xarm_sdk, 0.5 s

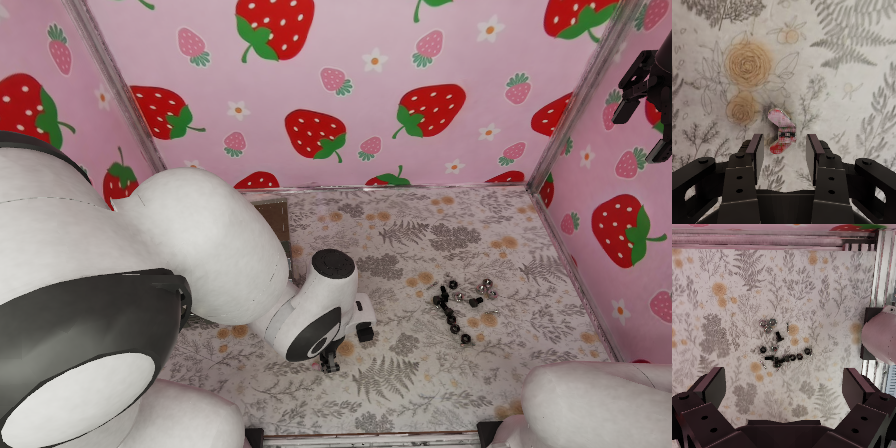R 321 -385 519, 0 0 -100, -100 -1 0, 85. L 189 92 54, -8 9 -99, -97 -22 6, 32. Camera -114 53 866, 64 0 -77, -2 -100 -2
right.set_servo_cartesian([321.2, -385.3, 518.9, 179.8, -0.2, -89.4])
right.set_gripper_position(850)
left.set_servo_cartesian([188.9, 92.1, 54.0, 176.6, 6.3, -77.7])
left.set_gripper_position(323)

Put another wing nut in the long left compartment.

right.set_servo_cartesian([321.2, -385.4, 519.0, 179.9, -0.2, -89.4])
left.set_servo_cartesian([187.1, 95.1, 22.6, 176.5, 6.3, -78.0])
left.set_gripper_position(292)
